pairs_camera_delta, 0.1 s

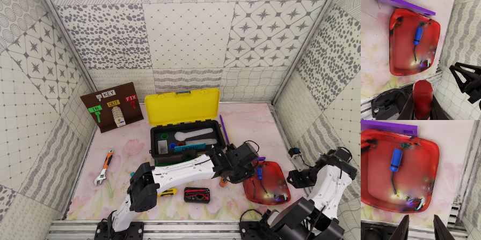R 475 250 754, -2 39 92, 99 -15 9, 34. L 279 221 729, 65 38 65, 73 -53 -42, 19. Camera 895, -2 -62 -78

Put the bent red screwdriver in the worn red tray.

R: position x=+0 y=+0 z=+0 grip=+1 | L: position x=+36 y=+2 z=+20 rotation rx=+1.5 ry=+4.5 rz=+1.6 grip=-19
